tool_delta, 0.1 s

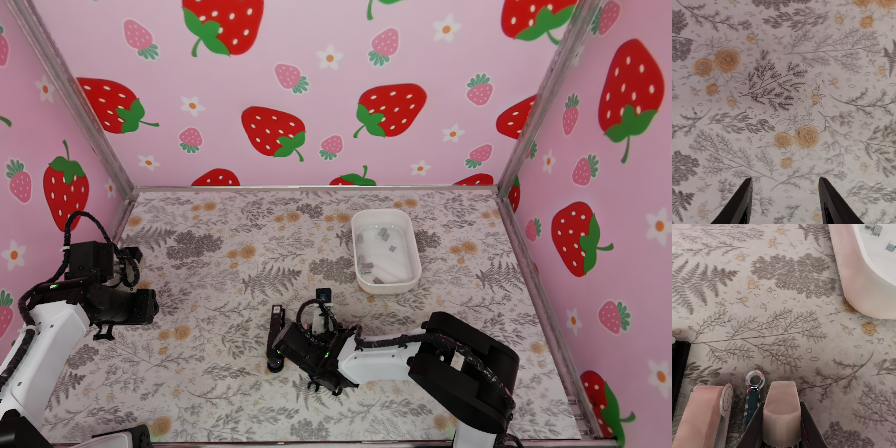R -24 831 390, 1 65 76, 100 -3 2, 22. L -407 744 389, -1 91 41, 100 0 2, 49. Camera 885, 0 77 64, 100 0 0

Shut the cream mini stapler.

R517496492501522507489 L500500500500500500501
